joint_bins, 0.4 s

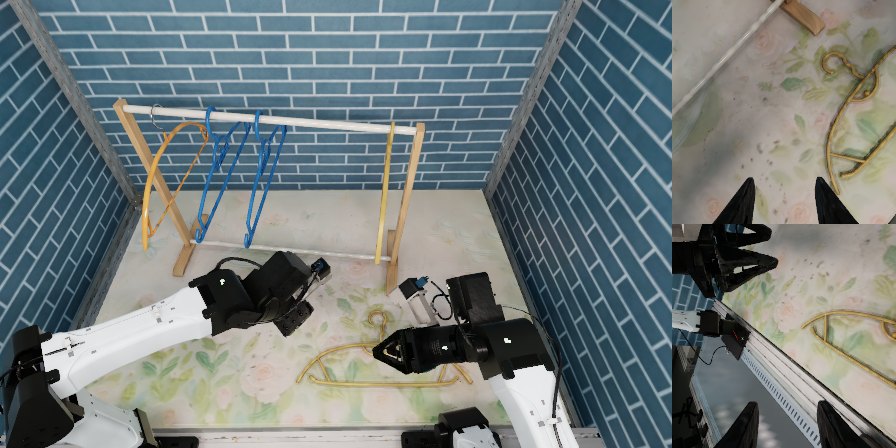R joints 10 44 53 -74 -46 0, 122 -162 237, 18 75 -63, 42 -64 -65, 41. L joints -56 88 76 -45 -11 0, 239 -3 193, 46 -34 -82, -76 -63 -16, 42. Camera -135 -65 881, 65 -1 -76, -1 -100 1

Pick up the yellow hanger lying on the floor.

128 128 128 128 128 128 116 126 160 143 123 146 147 117
